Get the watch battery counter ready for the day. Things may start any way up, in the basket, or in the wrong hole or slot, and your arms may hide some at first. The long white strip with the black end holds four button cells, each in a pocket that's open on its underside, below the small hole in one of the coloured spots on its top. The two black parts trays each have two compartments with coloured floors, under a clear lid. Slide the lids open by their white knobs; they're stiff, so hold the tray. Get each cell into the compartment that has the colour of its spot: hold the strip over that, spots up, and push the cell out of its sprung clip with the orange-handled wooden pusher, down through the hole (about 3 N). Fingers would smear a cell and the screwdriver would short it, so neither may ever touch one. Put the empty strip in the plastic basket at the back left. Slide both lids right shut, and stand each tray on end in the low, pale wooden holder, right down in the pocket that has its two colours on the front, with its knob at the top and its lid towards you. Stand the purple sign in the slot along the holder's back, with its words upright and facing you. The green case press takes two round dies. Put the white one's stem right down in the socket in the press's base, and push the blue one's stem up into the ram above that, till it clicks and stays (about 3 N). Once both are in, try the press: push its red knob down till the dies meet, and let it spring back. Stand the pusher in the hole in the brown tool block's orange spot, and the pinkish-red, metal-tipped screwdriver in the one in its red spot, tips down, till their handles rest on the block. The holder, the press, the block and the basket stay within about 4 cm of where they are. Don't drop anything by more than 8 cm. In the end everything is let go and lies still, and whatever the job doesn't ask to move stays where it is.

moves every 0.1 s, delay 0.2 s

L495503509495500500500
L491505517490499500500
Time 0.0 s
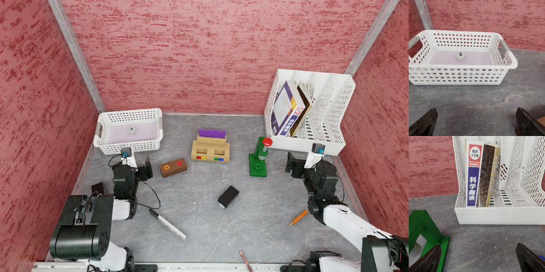C551 R597683376509528596599504489094 L438698382492529595599494510094

L488497530487500500500
L486491537486500500500
L486491537484500500500
L491500524485501499500
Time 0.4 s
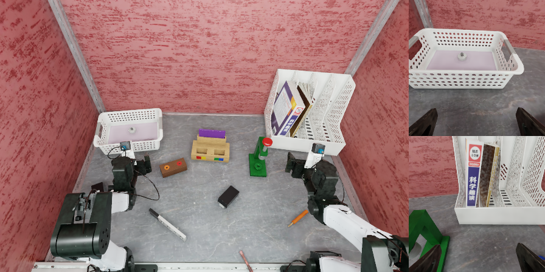C551 R597683376509528596599504489094 L435696388491534593599495512094

L490510523483501499500
L488515526481501499500
L485513535481501500500
L485512537483501500500
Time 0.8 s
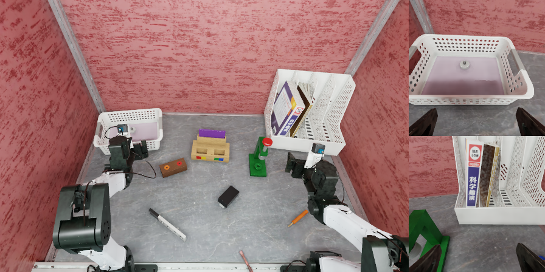C551 R597683376509528596599504489094 L431692399490544589599496513094

L485517535483501500500
L486523532482501499500
L486528530483500499500
L487530528484500499500
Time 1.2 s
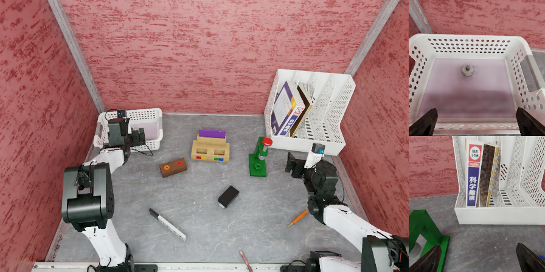C551 R597683376509528596599504489094 L427694414490557582599497514094

L488529525485501500500
L491523516489501500500
L492519513491501500474
L493516511492500500474
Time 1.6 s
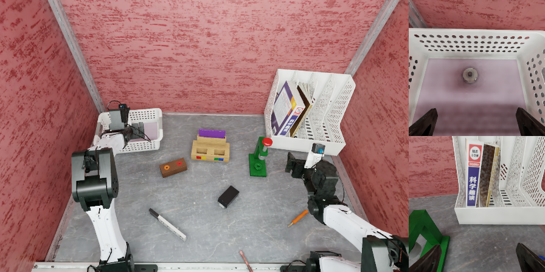C551 R597683376509528596599504489094 L423702425490567573599499515094

L493513516494500500486
L494513513494500500500
L494512509495500500500
L494511507495500500500
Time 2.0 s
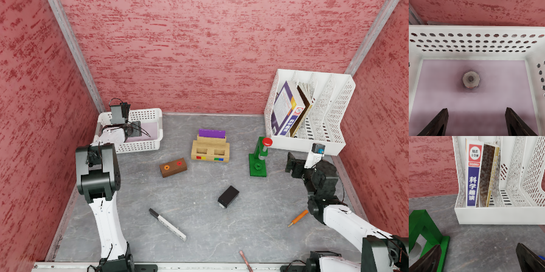C551 R597683376509528596599504489094 L422706429490572569599499514068

L493510507496500500500
L493509507497500500500
L494509507497500501500
L495508507497500501500
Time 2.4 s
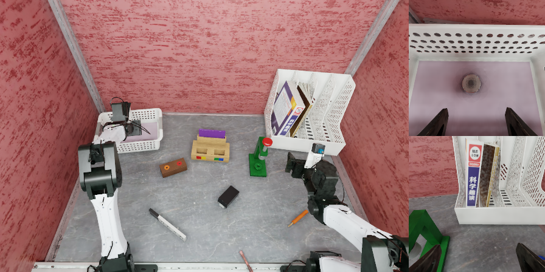C551 R597683376509528596599504489094 L421709432490574567599500515068

L496506506
L496505503
L497504501
L497503502
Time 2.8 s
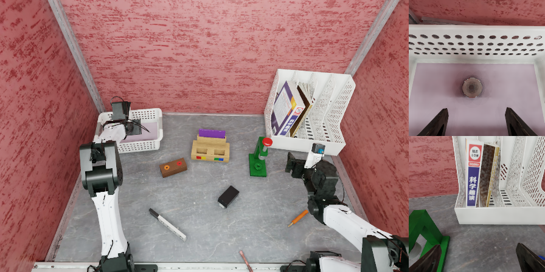C551 R597683376509528596599504489094 L420710434491575566599500515068

L497503502
L497503502
L497503502
L497503502
L497503502
L497503502
L497503502
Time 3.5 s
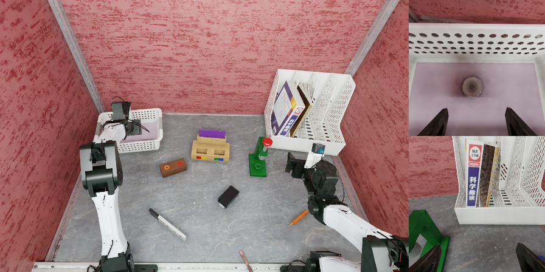C551 R597683376509528596599504489094 L420710433491575565599500515068

L497502501
L498501500
L498499500
hold
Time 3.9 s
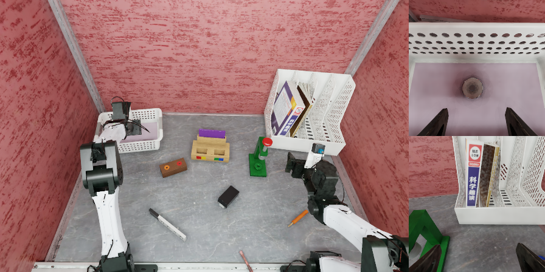C551 R597683376509528596599504489094 L420711434491576565599500514068

hold
L498499501
L498499501
hold
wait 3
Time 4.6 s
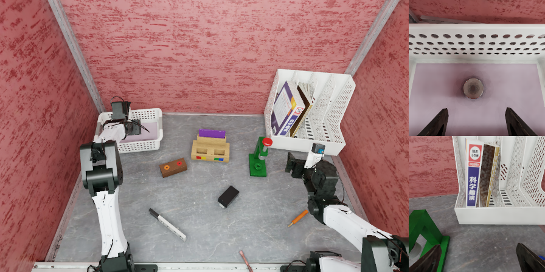C551 R597684376509528596599504489094 L420711434490576565599500514068

L497508506
L495514511
L494518513
L495518511
L497513509
L499508509
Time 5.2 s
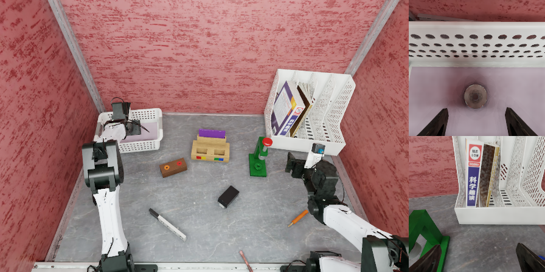C551 R597684376509528596599504489094 L418716437490576564599501515068

L500503507
L500502507
L500502507
L500503508
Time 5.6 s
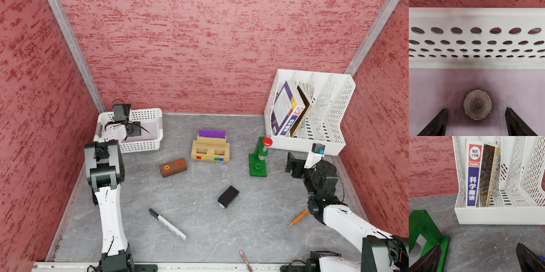C551 R597684376509528596599504489094 L418719439490577563599501515068

L500505508
L500505507
L500502505
L500499504
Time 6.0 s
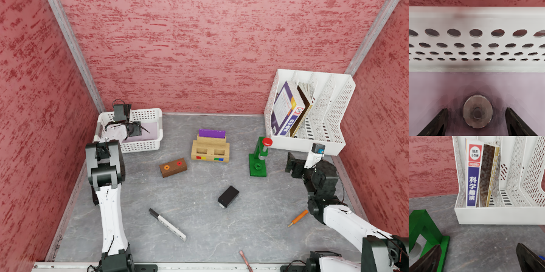C551 R597684376509528596599504489094 L417721440490577564599501515068

L500497504
L500497504
L500498503
L501499502
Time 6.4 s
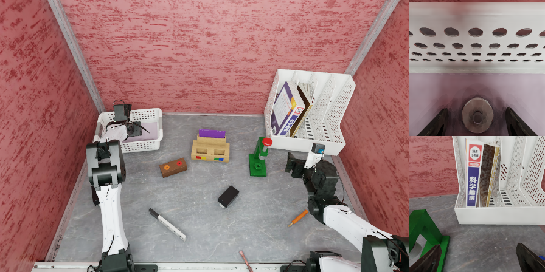C551 R597684376509528596599504489094 L417722441490576564599501515068

hold
hold
hold
hold
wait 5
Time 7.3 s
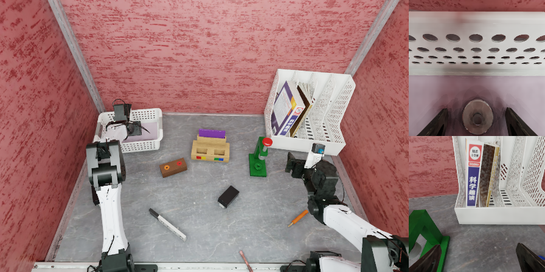C551 R597684376509528596599504489094 L417721442490576565599501515068

hold
L501502499
L500502499
L501502499499500499460
L500502499499500499460
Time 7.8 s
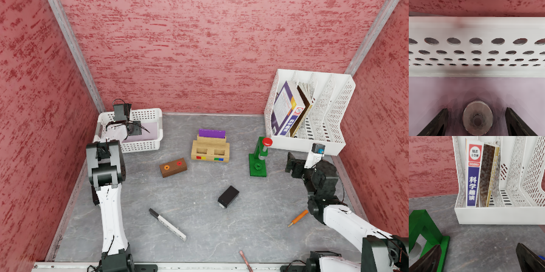C551 R597684376509528596599504489094 L417721442490575565599501515068

L500502499499500500460
L500501499499500500467
L500501499499500500468
L500502499499500500468
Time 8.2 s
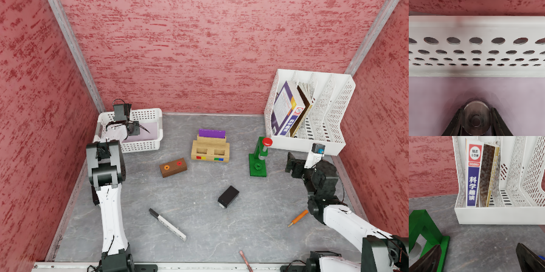C551 R597684376509528596599504489094 L417721442490575565599501515033

L500502499
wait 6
L500502499
hold
L500501498
L501501498
L501501498
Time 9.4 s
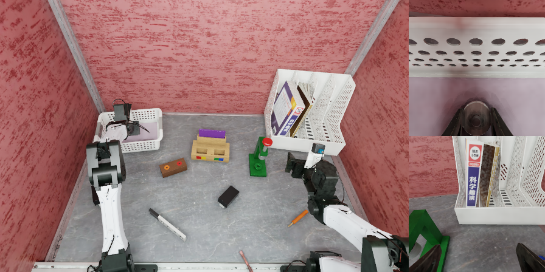C551 R597684376509528596599504489094 L417721442490575565599501515033

L501501498
L501501498
L501501498
L501501498
L501501498
L501501498
L500501498
L500501498
L500501498
L501501498
L500501498
L500501498
L500501498
R486495499499496501500 L501487495
R471490497497492502500 L502472492
R471488497497491502500 L502470491
R466467502498490503500 L508453489500502500490
R462453505497489504500 L513435492503504500490
R457451507496488504500 L520430489505506500490
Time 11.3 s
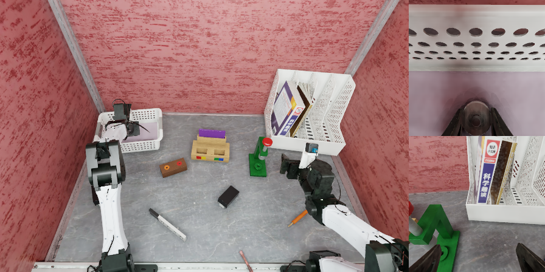C551 R590683376502531595600504496094 L417721439490578562599501515033

R461458504495488504500 L526431487508508500490
R466473501492489503500 L533440484508510500490
R474487499492491503500 L529457487506509500490
R471488501492489503500 L528466485506509500490
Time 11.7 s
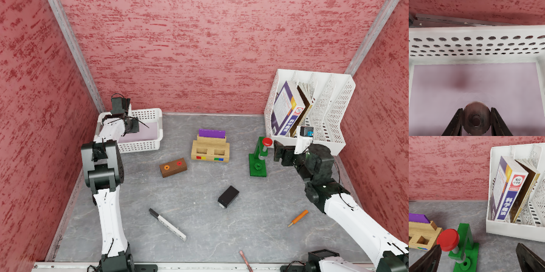C551 R578665379490530595599507508094 L421709434493579561599501510033

R468486504491488503500 L529469481506509500490
R462479507492485504500 L532467475506510500490
R470482504494488504500 L525461489510508500490
R472487502494488504500 L527458491512509500490
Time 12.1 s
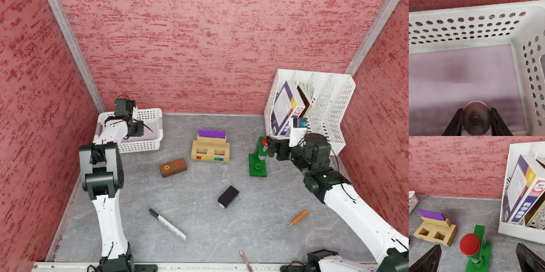C551 R569660381479536591598510518094 L430706425498582558600501502033

R471491503493486503500 L528462488511509500490
R465487507493484504500 L533467480509510499490
R464485507493482504500 L538467478510511499490
R464487506493482504500 L538467478511512499490
